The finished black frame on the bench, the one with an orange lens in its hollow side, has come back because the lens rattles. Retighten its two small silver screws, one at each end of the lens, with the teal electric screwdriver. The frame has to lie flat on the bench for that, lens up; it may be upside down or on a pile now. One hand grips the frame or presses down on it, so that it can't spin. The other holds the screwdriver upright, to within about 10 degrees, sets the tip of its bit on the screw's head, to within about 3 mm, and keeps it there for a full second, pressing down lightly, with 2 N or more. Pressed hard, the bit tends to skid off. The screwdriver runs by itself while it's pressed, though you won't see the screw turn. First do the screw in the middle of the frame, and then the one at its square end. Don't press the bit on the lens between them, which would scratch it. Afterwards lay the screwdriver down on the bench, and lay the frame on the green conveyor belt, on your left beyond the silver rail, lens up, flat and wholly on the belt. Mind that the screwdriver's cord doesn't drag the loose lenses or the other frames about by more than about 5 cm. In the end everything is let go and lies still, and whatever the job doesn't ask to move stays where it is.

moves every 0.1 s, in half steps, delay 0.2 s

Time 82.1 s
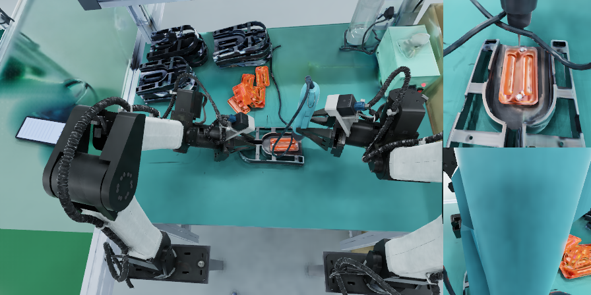C566 R517645320406509532532498595032 L493669319587549503503501400018

L496506494
L496506494
L498506495
L496506494
L496506494
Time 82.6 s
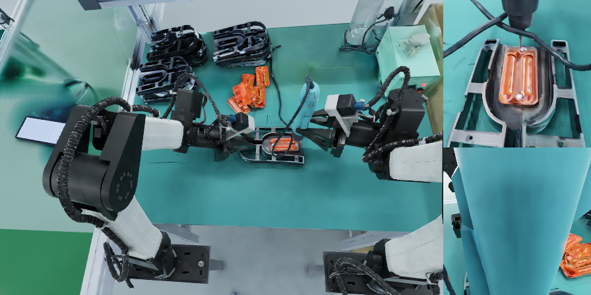C566 R517645319406510532532499595032 L493669319587549503503501400018

L498506495
R500496500 L496506494
R500496500 L496506494
R499502502500500500490 L496506494
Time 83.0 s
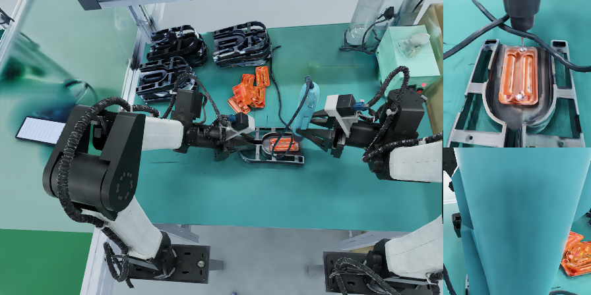C566 R517646319406510532532500595032 L493669319587549503503501400018

R500506504496502500490 L496506494
R499512506494504499490 L496506494
R499516506491504500490 L496506494
R500522509487506499490 L498506495
R500526509485506500490 L496506494
R500526509485506500490 L496506494
R500524509486506498490 L496506494
R501524507487508499490 L498506495
R501526507487508499490 L496506494
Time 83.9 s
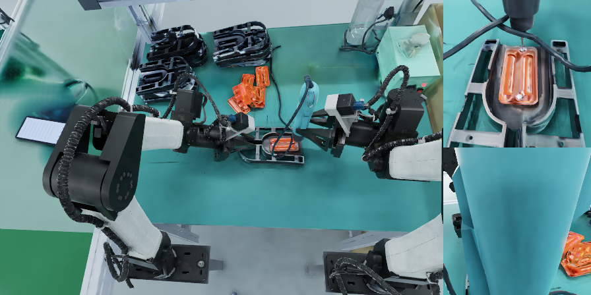C566 R517646320406510532532501595032 L493669319587549503503501400018

R501524507487508499490 L496506494
R500524504488508497490 L496506494
R500524504488506497490 L496506494
R501524503488506497490 L496506494
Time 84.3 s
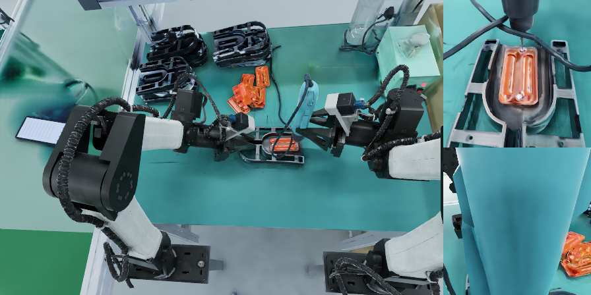C566 R517646320405509531532502595032 L493669319587549503503501400018

R501522503490506498490 L496506494
R503522503490506498490 L496506494
R503522503490506498490 L496506494
R503522503490506498490 L496506494
R503522503490508498490 L496506494
R503522503490508498490 L496506494
R503522503490508498490 L498506495
R504522502490508498490 L496506494
